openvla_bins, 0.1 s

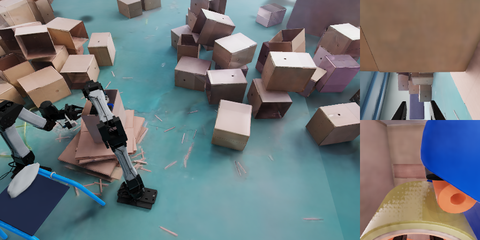R -416 -4 1136, -11 56 82, 99 6 9, 27. L -579 -54 1243, 97 -18 17, -1 65 76, 28. Camera 1079, 1 -65 -76

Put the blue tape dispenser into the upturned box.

129 133 135 127 126 127 141 128 128 128 128 128 128 77
